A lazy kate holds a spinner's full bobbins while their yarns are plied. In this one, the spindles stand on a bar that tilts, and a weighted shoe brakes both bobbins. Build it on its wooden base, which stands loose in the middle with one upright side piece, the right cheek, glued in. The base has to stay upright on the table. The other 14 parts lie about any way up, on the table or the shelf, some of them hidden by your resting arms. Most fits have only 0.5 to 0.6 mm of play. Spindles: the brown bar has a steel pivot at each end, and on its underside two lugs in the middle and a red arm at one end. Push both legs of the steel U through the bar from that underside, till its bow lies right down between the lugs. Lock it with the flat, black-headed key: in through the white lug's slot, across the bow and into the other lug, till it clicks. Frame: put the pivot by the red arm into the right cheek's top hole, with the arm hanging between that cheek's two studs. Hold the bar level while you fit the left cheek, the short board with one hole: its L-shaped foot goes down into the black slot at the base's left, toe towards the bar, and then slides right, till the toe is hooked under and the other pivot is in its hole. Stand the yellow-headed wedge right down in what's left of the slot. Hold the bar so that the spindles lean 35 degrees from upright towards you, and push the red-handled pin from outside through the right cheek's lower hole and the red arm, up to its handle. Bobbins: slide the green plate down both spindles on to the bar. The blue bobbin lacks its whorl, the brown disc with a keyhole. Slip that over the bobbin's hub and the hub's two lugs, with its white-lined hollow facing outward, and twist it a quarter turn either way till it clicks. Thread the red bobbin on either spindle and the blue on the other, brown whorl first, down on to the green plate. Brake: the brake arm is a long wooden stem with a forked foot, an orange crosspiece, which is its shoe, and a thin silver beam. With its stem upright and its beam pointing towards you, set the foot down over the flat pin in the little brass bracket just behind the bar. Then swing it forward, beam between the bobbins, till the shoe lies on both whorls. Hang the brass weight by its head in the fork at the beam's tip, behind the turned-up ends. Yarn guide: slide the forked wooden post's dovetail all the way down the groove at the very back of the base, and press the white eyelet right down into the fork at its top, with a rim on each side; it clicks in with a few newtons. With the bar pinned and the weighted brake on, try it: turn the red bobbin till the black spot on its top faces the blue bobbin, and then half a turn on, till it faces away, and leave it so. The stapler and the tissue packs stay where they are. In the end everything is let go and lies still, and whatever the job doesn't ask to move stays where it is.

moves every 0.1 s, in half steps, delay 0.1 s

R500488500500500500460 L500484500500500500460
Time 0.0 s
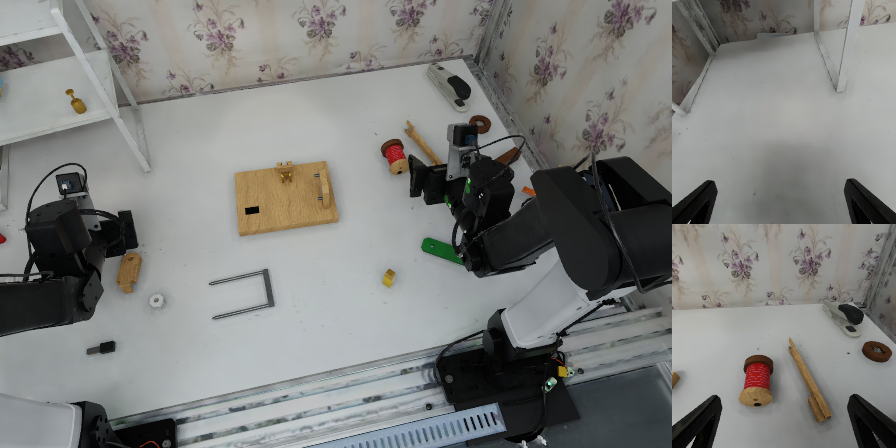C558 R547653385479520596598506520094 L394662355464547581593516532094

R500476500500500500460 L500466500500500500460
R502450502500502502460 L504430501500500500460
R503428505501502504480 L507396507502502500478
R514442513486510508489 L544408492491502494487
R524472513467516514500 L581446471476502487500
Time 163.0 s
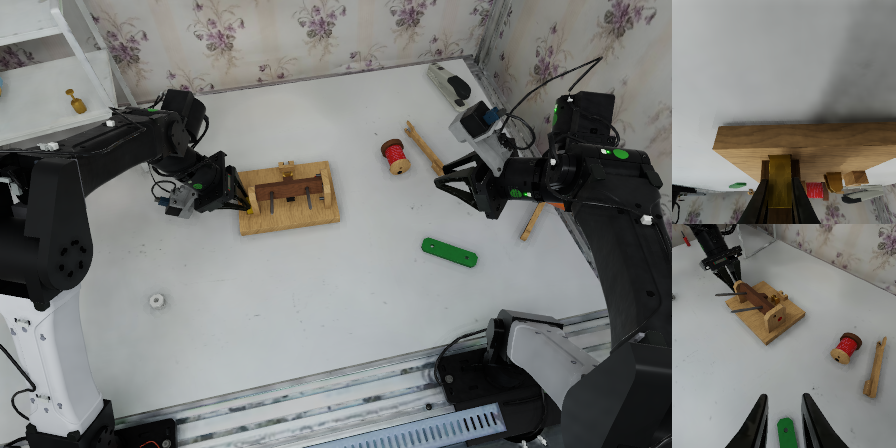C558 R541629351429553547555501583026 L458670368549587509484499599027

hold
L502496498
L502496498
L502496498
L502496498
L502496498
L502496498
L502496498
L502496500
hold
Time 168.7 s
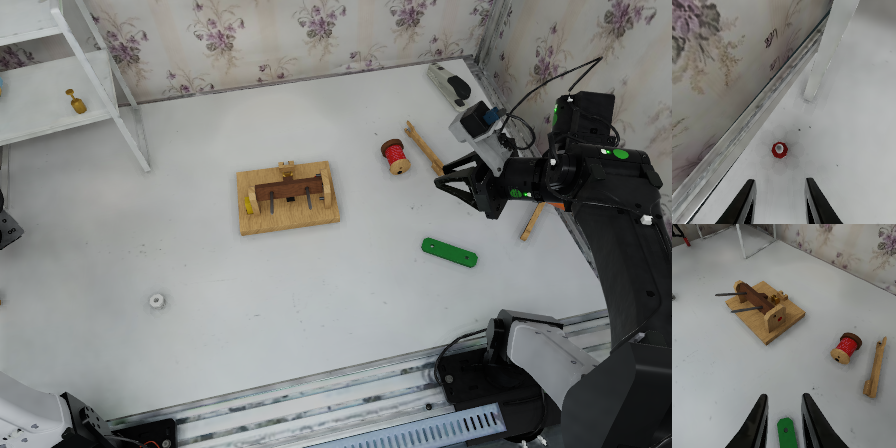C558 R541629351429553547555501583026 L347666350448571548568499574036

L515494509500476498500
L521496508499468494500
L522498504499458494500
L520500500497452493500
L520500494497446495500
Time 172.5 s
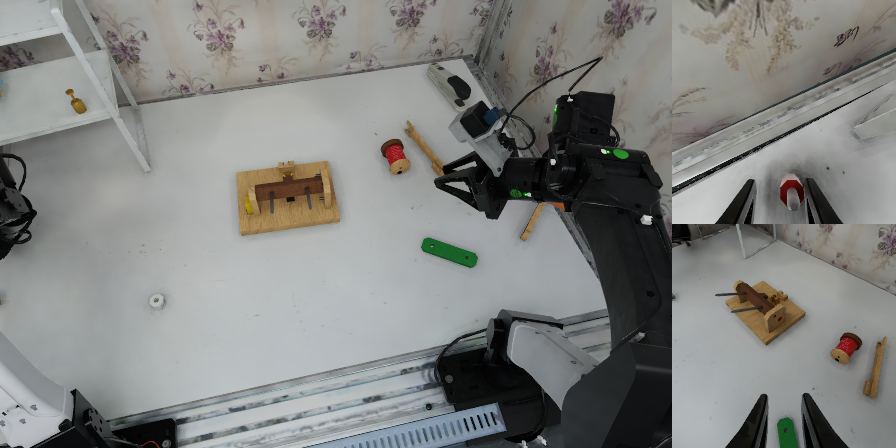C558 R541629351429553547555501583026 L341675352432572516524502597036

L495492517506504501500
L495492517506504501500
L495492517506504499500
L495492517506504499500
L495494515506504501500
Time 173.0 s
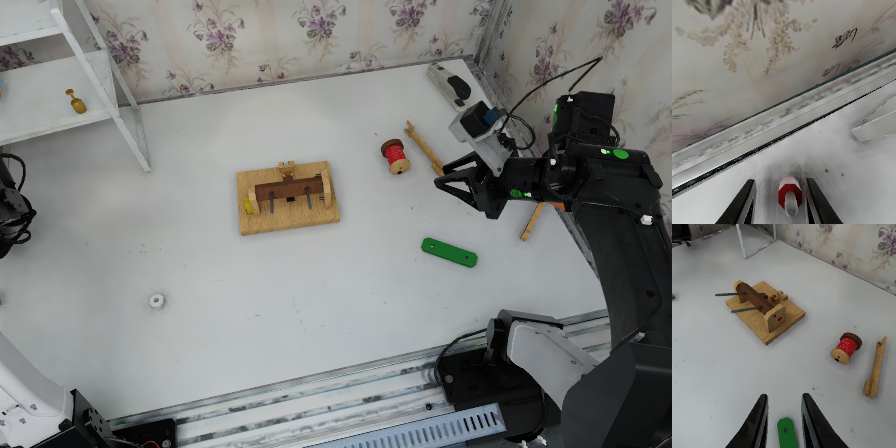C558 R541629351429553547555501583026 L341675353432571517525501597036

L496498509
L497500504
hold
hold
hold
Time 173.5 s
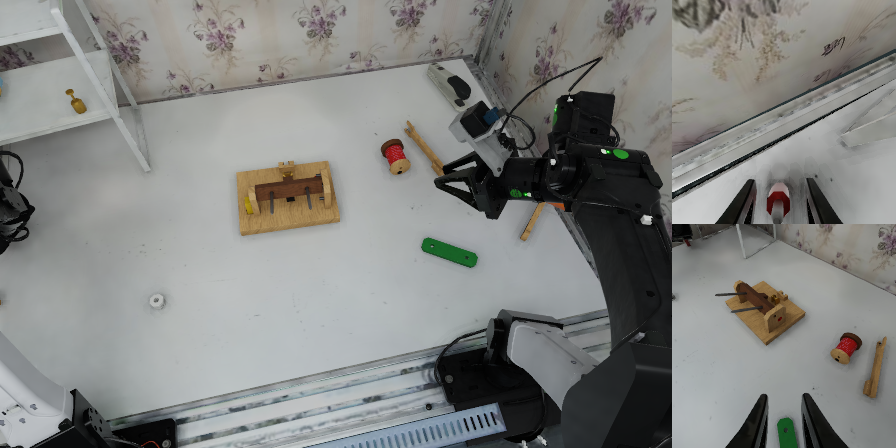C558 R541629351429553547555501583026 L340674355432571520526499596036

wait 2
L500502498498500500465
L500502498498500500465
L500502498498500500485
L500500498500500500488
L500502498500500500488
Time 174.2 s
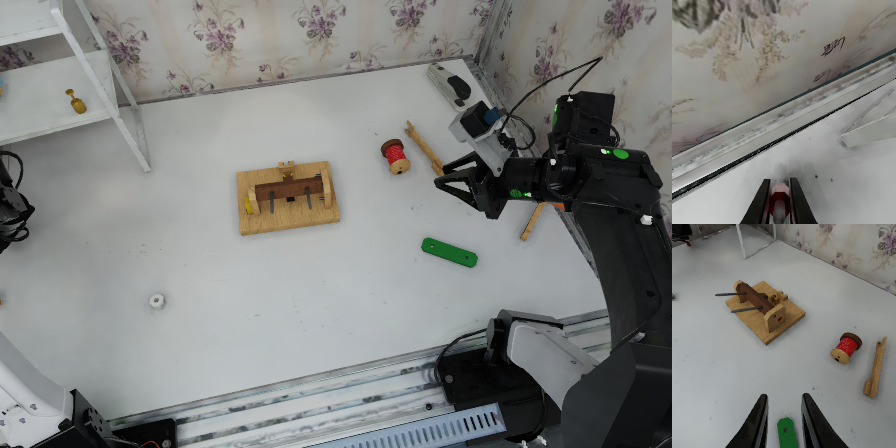C558 R541629351429553547555501583026 L340674355432571520527499596014

L500502498500500500488
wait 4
R483490493500490502511 L500488500
R466480485499480504511 L500474500
R438460474498464508506 L512462502502502498490
R417440464500450512500 L524448505503506496490
R397424452501438515500 L555434502510510490490
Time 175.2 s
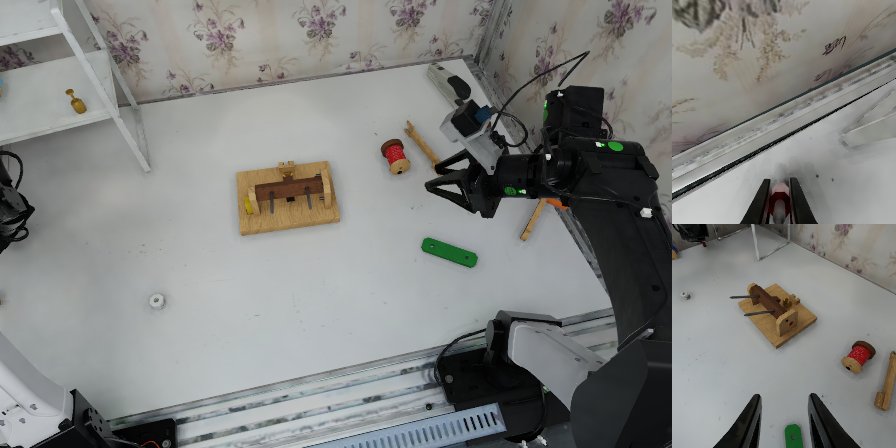C558 R535627349424552538546502589035 L341674354433571519527500596014

R387420441499430518500 L579422501517514485490
R391424440497432518500 L619420497525520478490
R403430443497438518500 L650432492526526470490
R424442451495448515500 L667440490528528463490
R437450455495456513500 L669444488528528461490
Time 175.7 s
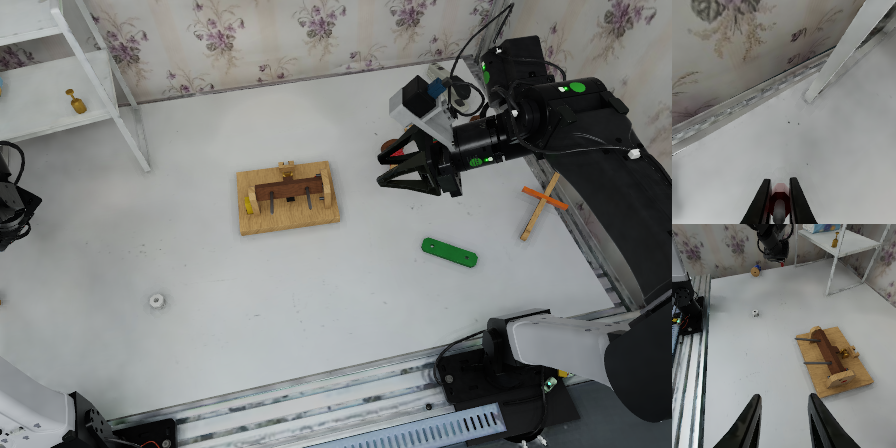C558 R515613341410545503505504600035 L357661353443575534536486592014

R463466470496472509500 L669444488530526459490
R481480480497484506500 L672446484529528457490
R494490489497494504500 L672448483529528457490
R496490491497496504500 L671446480527526456490
R495492493 L671448478527526456490
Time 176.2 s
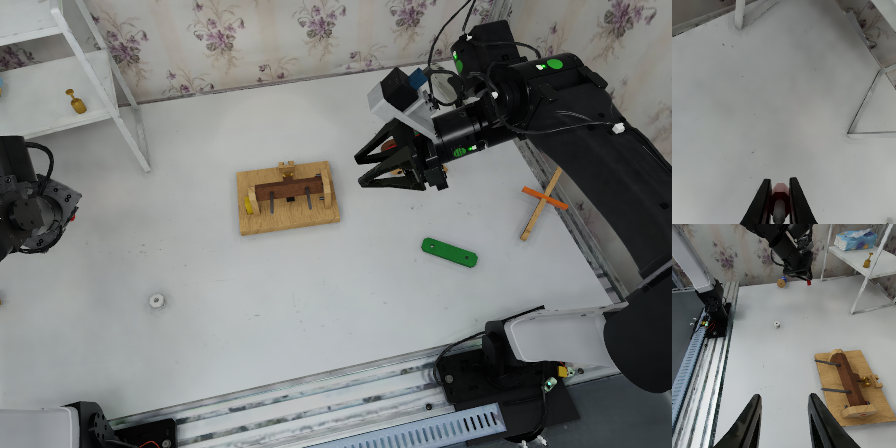C558 R509609337409541490491504600035 L392649351471575560548457577014

R495492493 L669448478525526456490
R497492495 L668448475525526456490
R498494498 L666446475525524456490
R498496500 L662444474525524456490
L659442476527522456490
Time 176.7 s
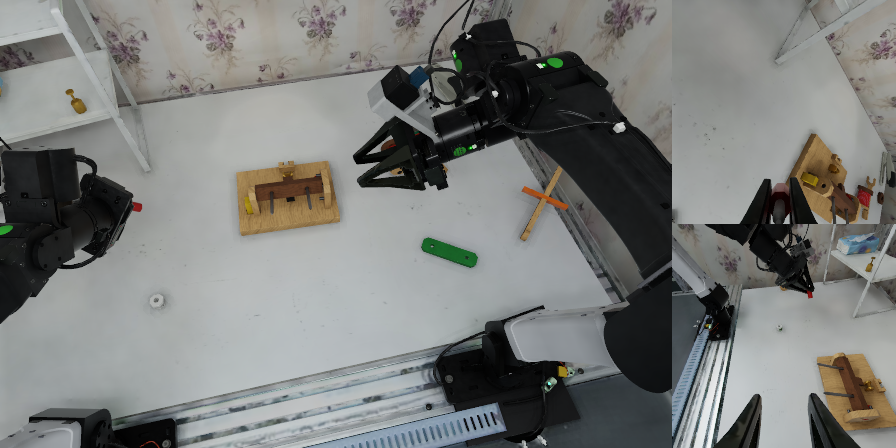C558 R509608336409540489490505599035 L422639348499568574549436559014

L656436481529522455490
L656430483531522455490
L651424487531520453490
L649418488533518454490
L647412490535516454490
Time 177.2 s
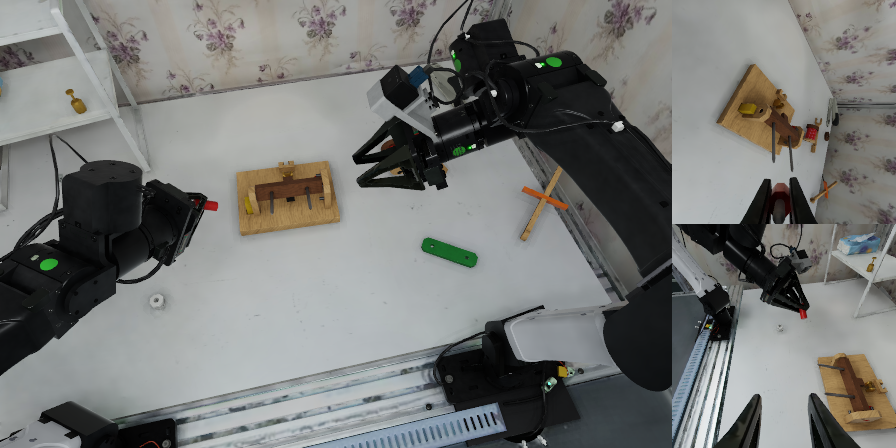C558 R508608336409540488489505599035 L455631343530554579542418539014

L646412492535516454490
L640416493533516454490
L632414493533516454490
L615414494531512457490
L601414493530512459490
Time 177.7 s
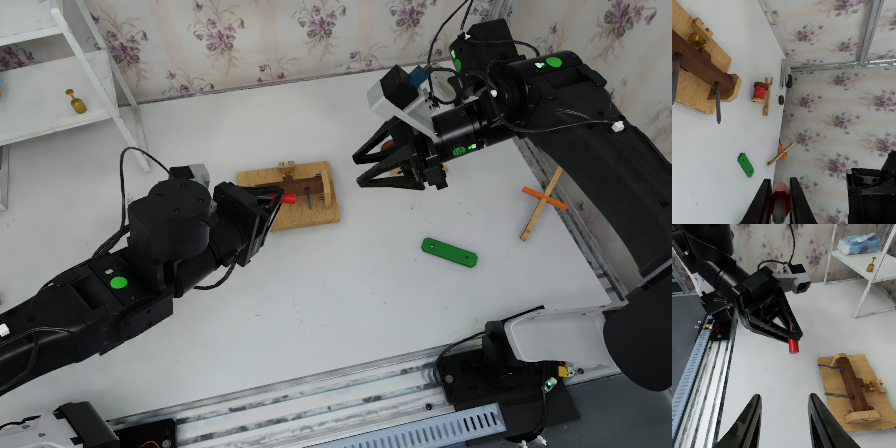C558 R508608336409540488489505599035 L484622339552532579528406520014

L580416495526508462490
L566412495525508466490
L542418496520504471490
L525428497517502477490
L513440498512500482490
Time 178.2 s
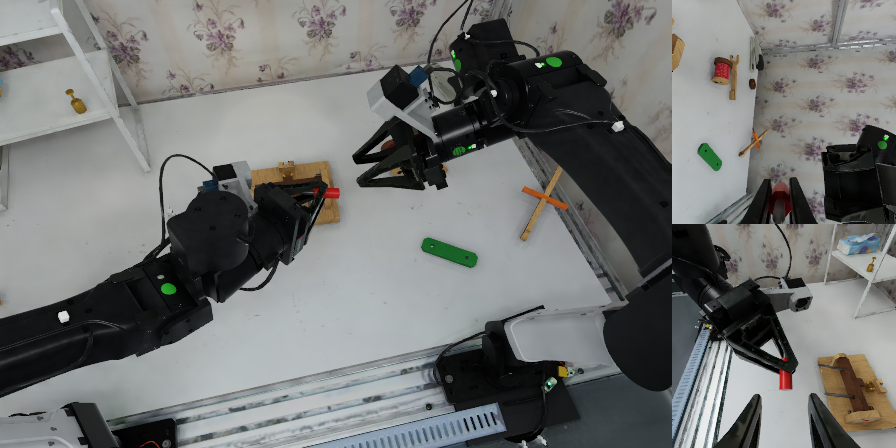C558 R508608336409540488489505599035 L497617339560517578516402509014

L511450498509500485490
L511456496507502487490
L509458494506502489490
L509464494506502491490
L505476495503502493490
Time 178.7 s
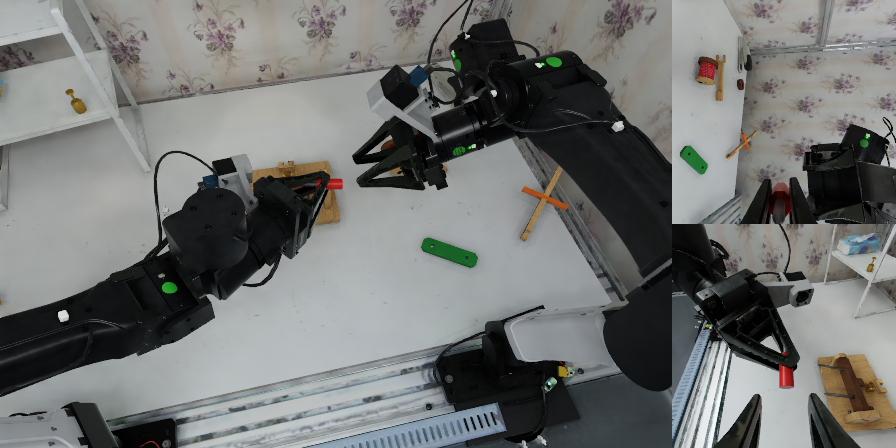C558 R508608336409540488489505599035 L498612339561512578512401506014

L500486498
L498494500
L498496498
L498496498
L498496500
L498496500
hold
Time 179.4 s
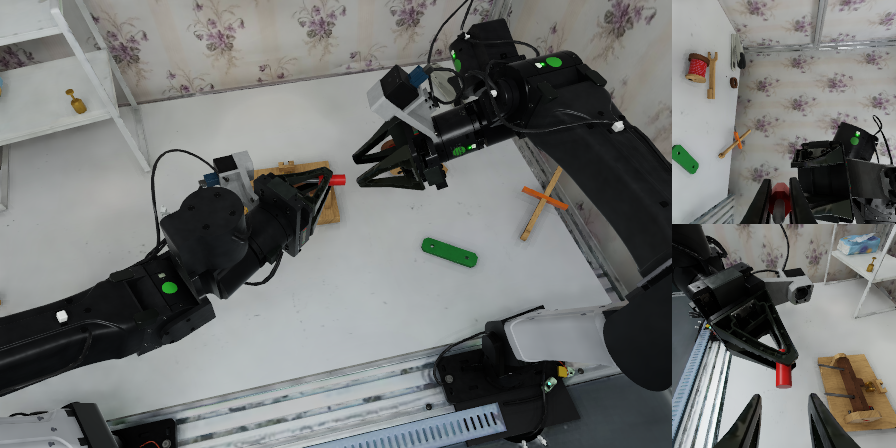C558 R508608336409540488489505599035 L499611338561510578510401506014

hold
hold
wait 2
R490504498502500498500
R480506496
R474510495
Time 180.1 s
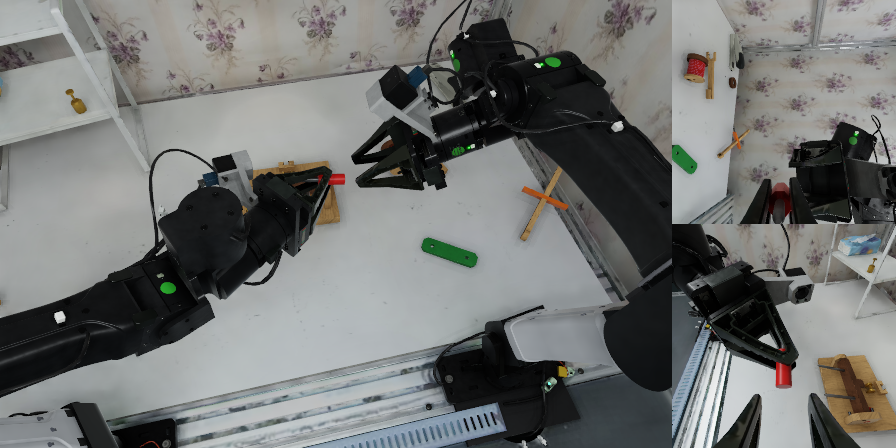C558 R507608336409539487488505599035 L498610338561510578509401505014

R478516500
R484518501501506496500
R491514504501508496500
R493512505502508498500
R491514502502506498500
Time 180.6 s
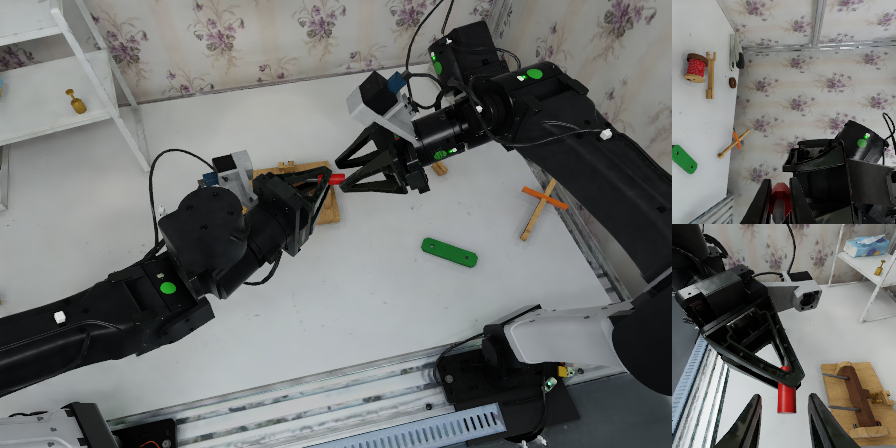C558 R503609335409540487487504599035 L498610338561510578509401505014

R488516500
R487516502
R493512503500506498500
R499510504500506498500
R501508504500506498500
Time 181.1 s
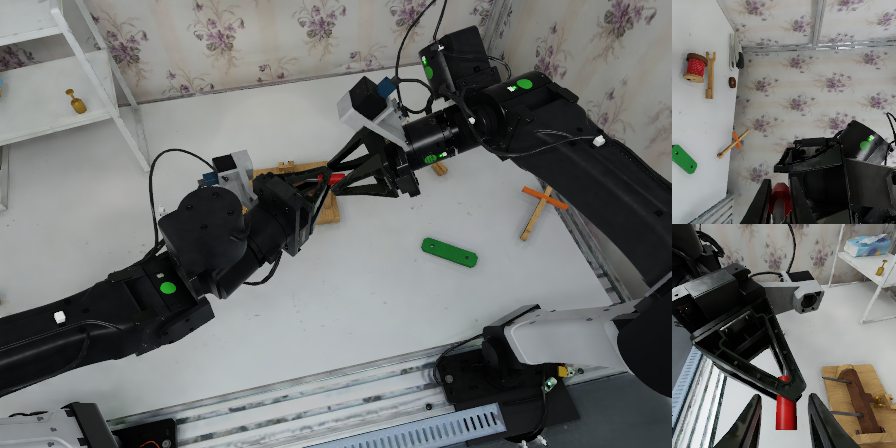C558 R500610335409540486487504599035 L498610338561510578509401505014

R504508503
R504510501
R504510501
R504508501
R502504500
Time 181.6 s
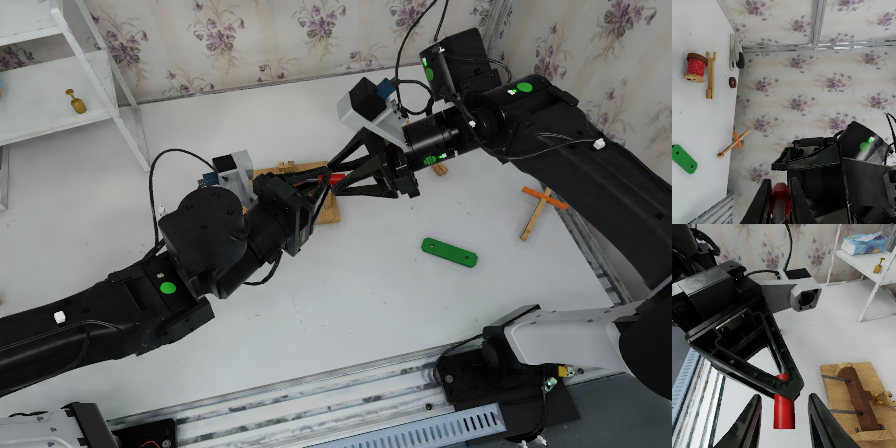C558 R500611335409540488489505599035 L498610338561510578509401505014

hold
hold
hold
hold
R500500500500500500464
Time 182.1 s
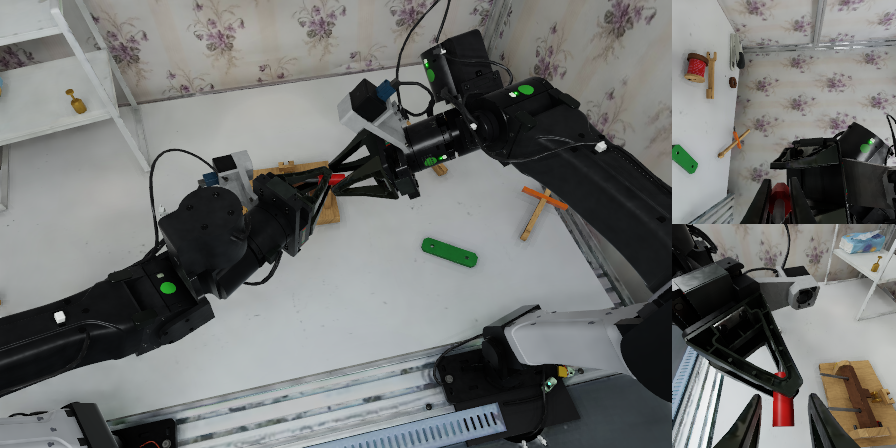C558 R501611335409541489490504599035 L498610338561510578510401505014

R500500500500500500464
R500500500500500500485
R500500500502500500488
R500500500502500500487
R500500500502500500487
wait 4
L500500500500500500514
L500500500500500500510
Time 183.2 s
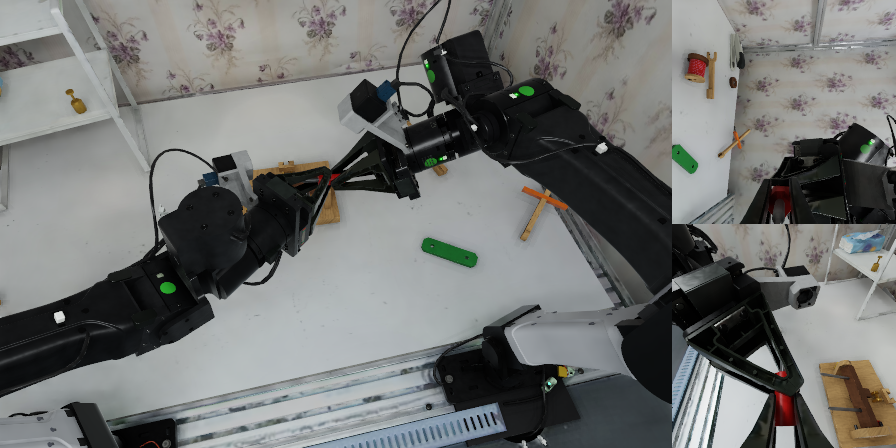C558 R501611335409540489490504599014 L498610338561510578510401505015

L500500500500500500508
hold
hold
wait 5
R510510512 L487498483500500500540
R517522526500500498490 L474496466500500500540
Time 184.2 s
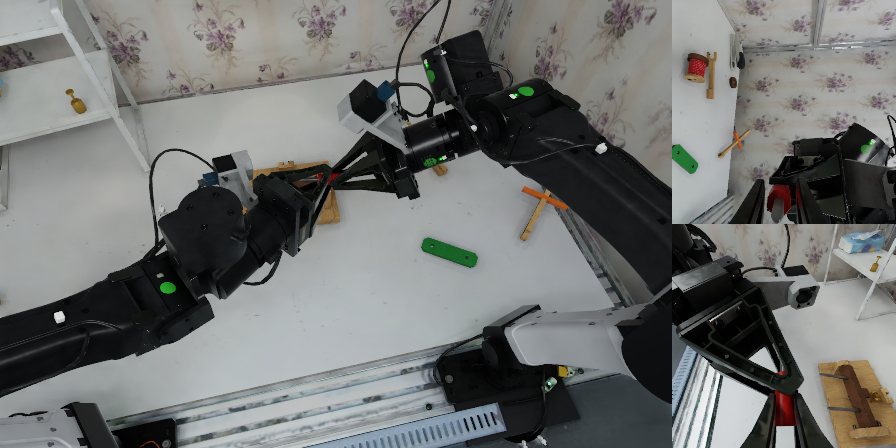C558 R501611335409541489490503599014 L498610338561510578510401505042

R532544545499500496490 L458504443502496513540
R541562561497498495490 L449524425503492529530
R547582574499494496490 L450558431503482556521
R548590581501490496490 L449586447506474576506
R543594584504488499490 L450610474508466593500
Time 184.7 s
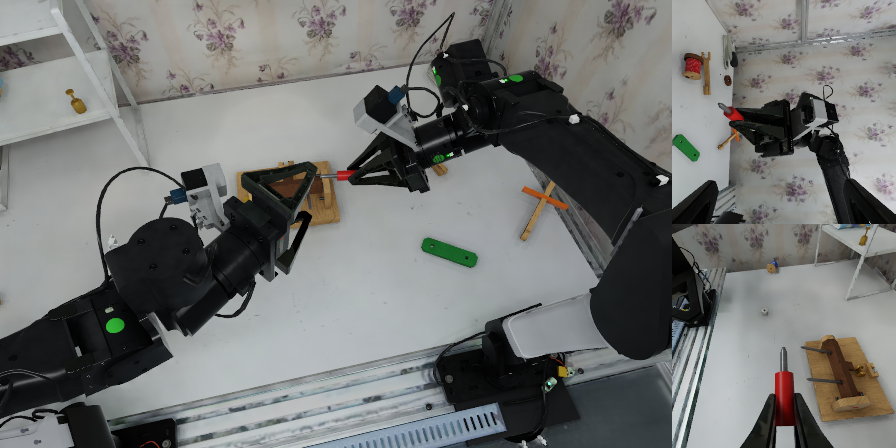C558 R508624347412546491493505600014 L493604325561509579515401499092

R538594587508488502490 L447620490511462602500
R528598585510490502490 L446620506514460605500
R520602587510490502490 L450618517518462607500
R510602585510492502490 L452616536518462605500
R503604588510494500490 L454610548521462604500
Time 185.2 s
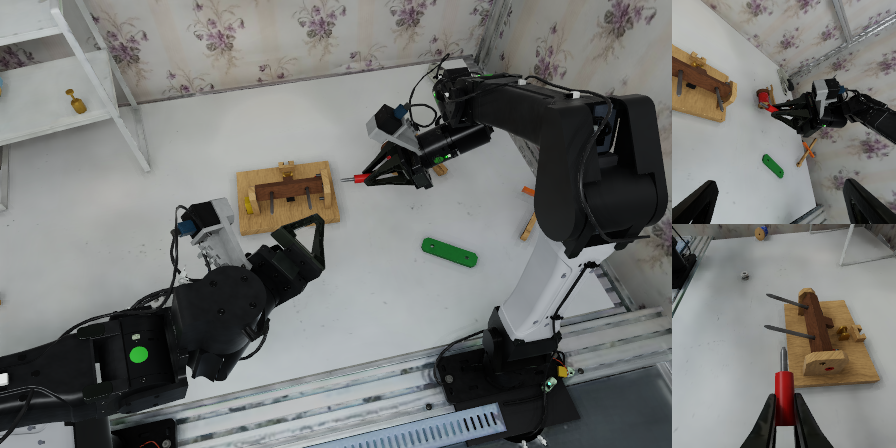C558 R514647364414549487488505599014 L489622322536529589565424499092

R497594577508496500490 L460606558522464598500
R491586568508496500490 L467598563523468592500
R491568555506498499490 L473582566522472578500
R492558543 L472568570521474569500
R486538528 L478558571519476559500
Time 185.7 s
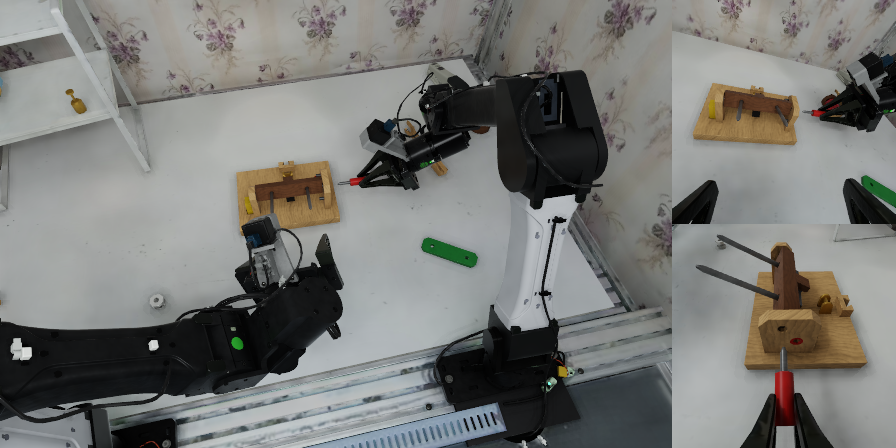C558 R513665377414550487485500599014 L486645333503531595596472506092

R479524514 L486554575518478552500
R480514506 L484538574517484538500
R487512502493500497490 L480526572513488527500
R498512502491502496490 L479506547509490514500
R502512500491504496490 L487498526507494507500
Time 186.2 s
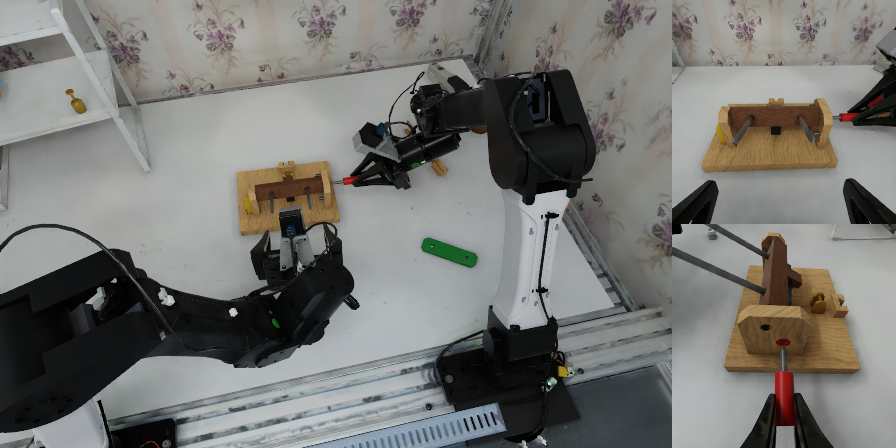C558 R510667379414550488484495599014 L485655347488523597599497513092

R502510500490502498490 L493502507503496507500
R500510500490502498490 L490512500500496508500
R500510498490502498490 L488516500498496508500
R501508496492502498490 L488516500498496508500
R501506496494502499490 L488516500498496508500
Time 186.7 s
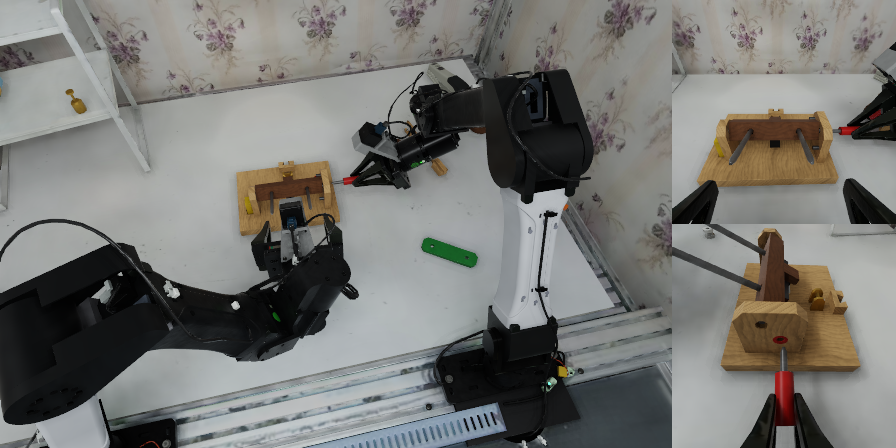C558 R510668380415551488485498599014 L485653349488520597599496513092

R501502496 L488514500499496506500
L488510498
L490506498
L492504498
L494504499
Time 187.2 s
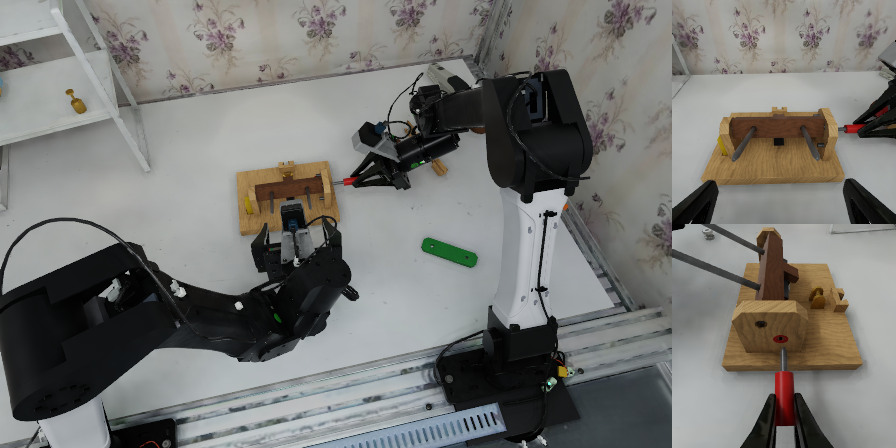C558 R510668379415551488486499599014 L484655349486519597599499515092

L496504499
hold
hold
hold
hold
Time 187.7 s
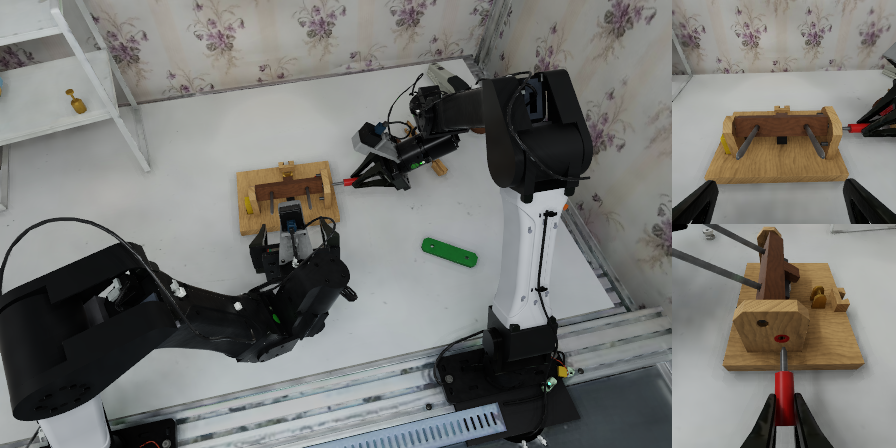C558 R510669379415551488486500599014 L483655349485520597599499515092

hold
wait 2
L500502512
L497504526
L496508540
L501506549
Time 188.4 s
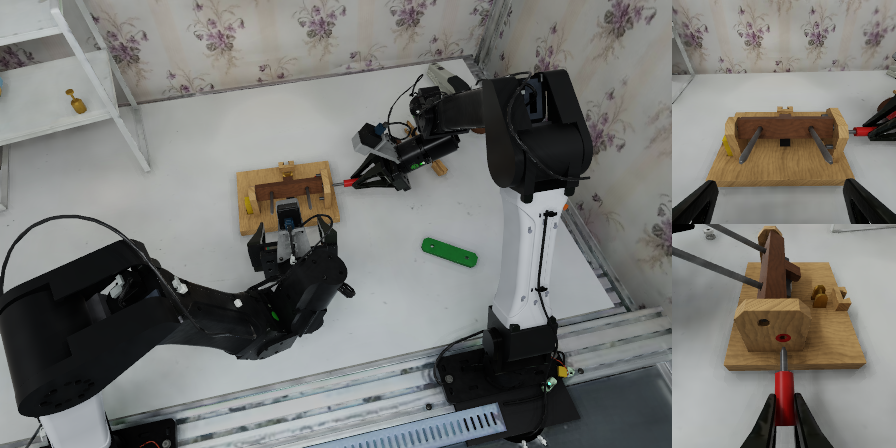C558 R510669379415551487486500599014 L482656350483520597599500517092

L510500551
L515494548501506496500
L519492540501508496500
L519492526501508496500
L518492522502506498500
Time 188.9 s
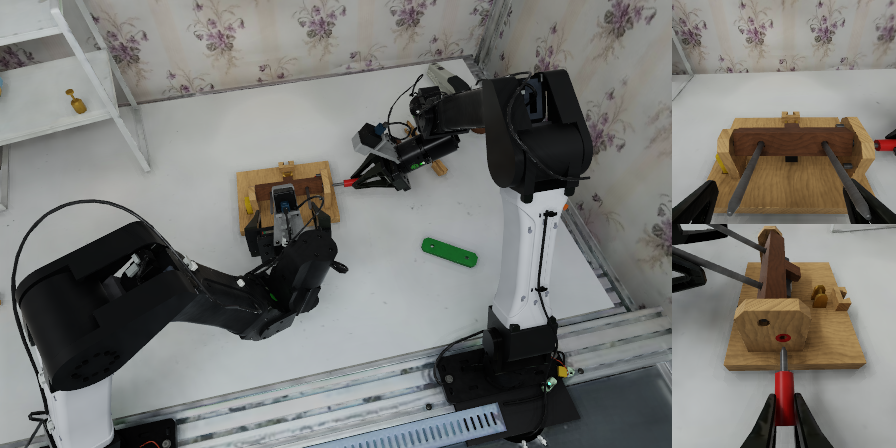C558 R510669379415551488486500599014 L479659359482521596598501518092

L518494522502506498500
L515494525503506496500
L513492527503506496500
L513492525503506496500
L516490523503506496500
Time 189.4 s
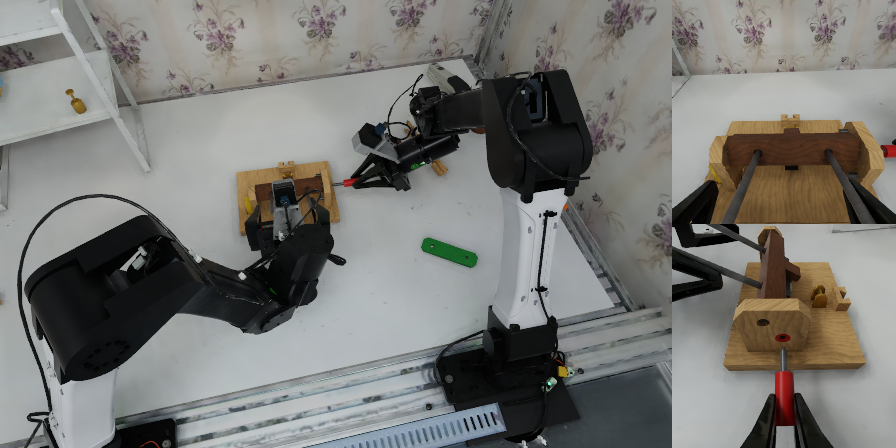C558 R510669379415551488486500599014 L479660362482521596598501518092

L517490518501506496500
L518490512501506496500
L518490510501506496500
L517490507
L517490507
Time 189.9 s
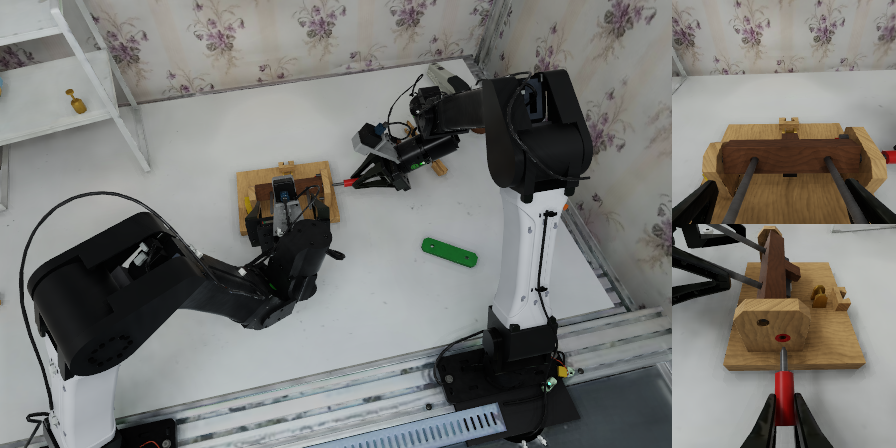C558 R510669379415551488486500599014 L479660363483521596599501517092

L515490507
L513492505
L508498502
hold
hold
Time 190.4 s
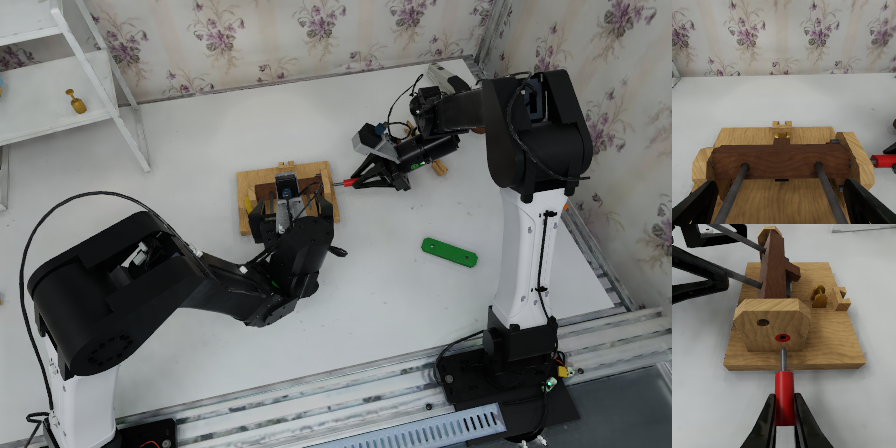C558 R510669379415551488486500599014 L481658364485520597599499515092

hold
hold
hold
L500498500502500500460
L500498500502500500460
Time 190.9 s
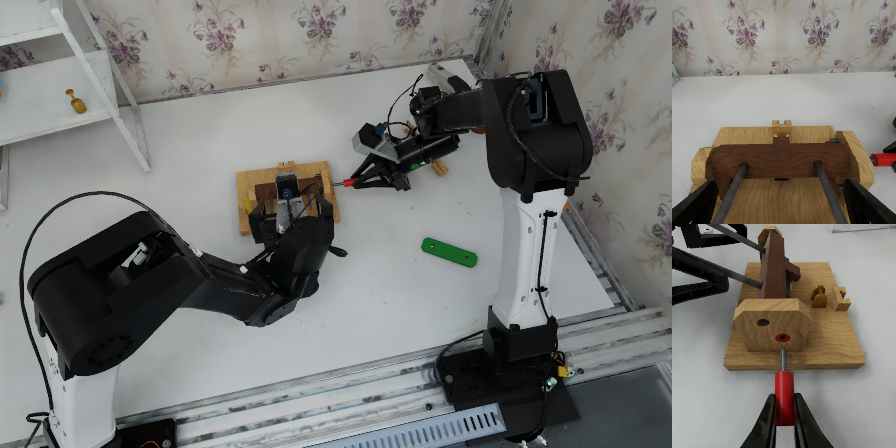C558 R510669379415551488486500599014 L481659364485521597599499515083

L500498500502498500460
L500498500502498500460
L500500500502498500460
L500500500502498500460
hold
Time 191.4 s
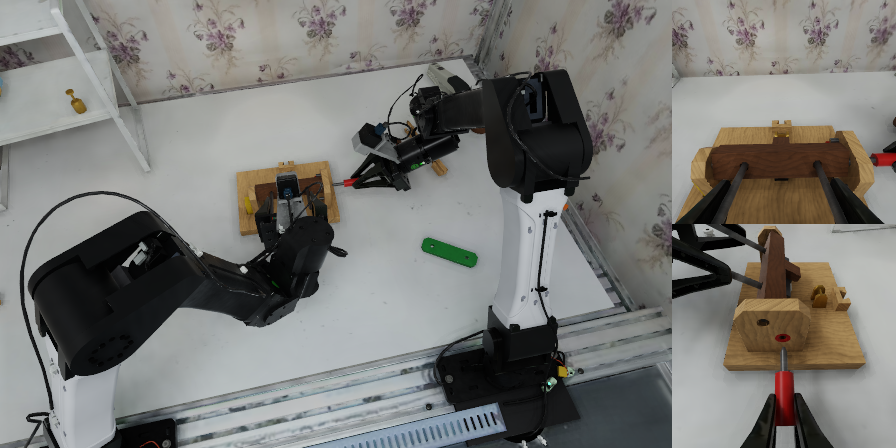C558 R510669379415551488486500599014 L481659364485520597599499515072

hold
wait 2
L500498500496500499490
L500498502492500498490
L500498502484500497490
L500496502480502496490
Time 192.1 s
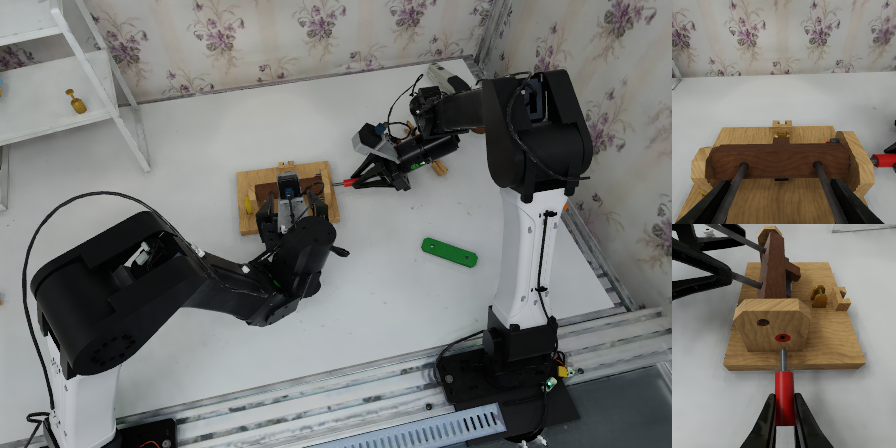C558 R510669379415551488486500599014 L481659365484521596599500517072

L498496502474504495490
L496494501471504492490
L493494503467504492490
L495494503465504491490
L493494503465504489490
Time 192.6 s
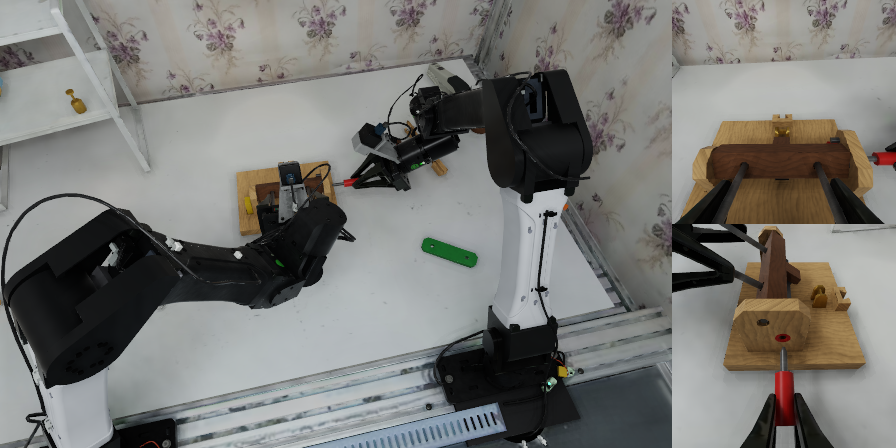C558 R510669379415551488486500599014 L482657365483535592598502517072

L493494503465504489490
L493494503466504487490
L493494503466504487490
L493496503468504488490
L493496503470504488490
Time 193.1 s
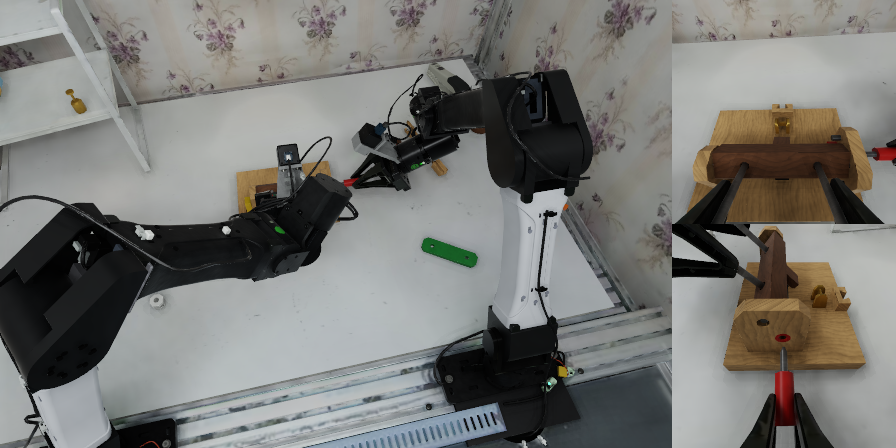C558 R510669379415551488486500599014 L481657366484550585599502517072

L494496501474504489490
L494496501476504489490
L496498499482502490490
L496500497487502491490
L496500497491502492490
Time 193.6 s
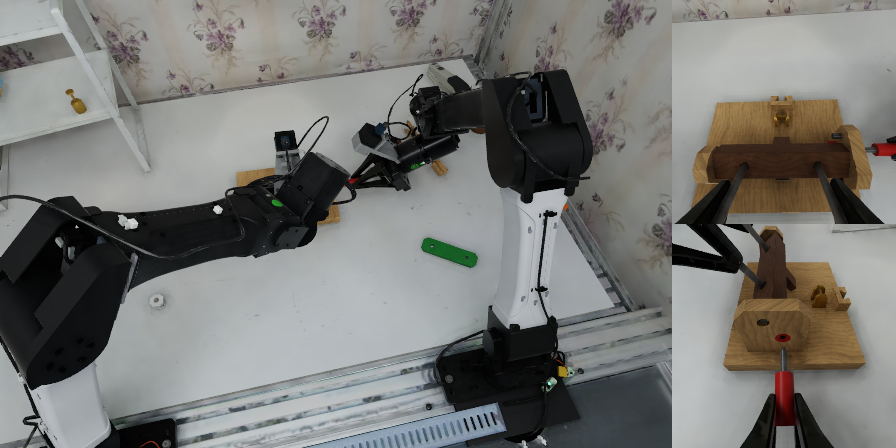C558 R510669379415551488486500599014 L481656367486560579599502516072

L496500497493502493490
L496500497495500493490
L496500497495500493490
L496500497497500495490
hold
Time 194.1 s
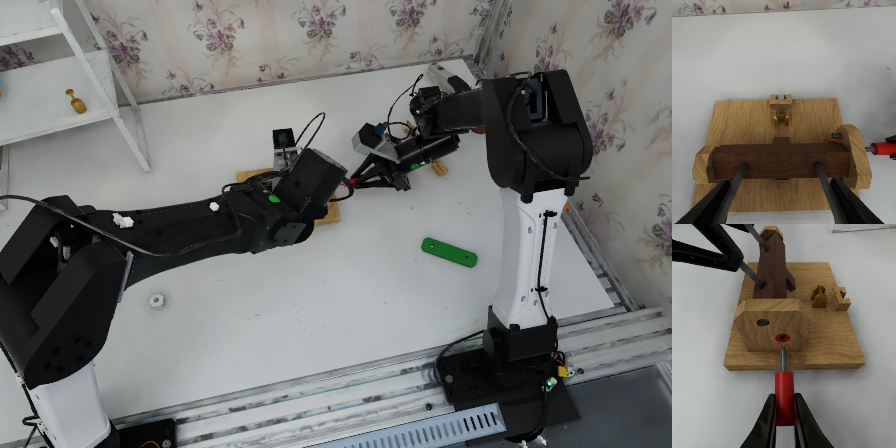C558 R510669379415551488486500599014 L481656367488562577599500515072

hold
hold
hold
hold
hold
